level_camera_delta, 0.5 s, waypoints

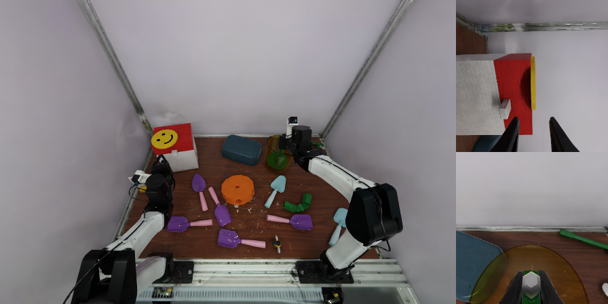R 281 577 579, 2 44 90, 100 -2 -1, 14. L -290 564 429, -29 0 96, 1 -100 0, 36. Camera 800, -1 77 64, 100 1 0

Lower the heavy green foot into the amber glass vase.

R500520496504500502486 L500499499500501500499
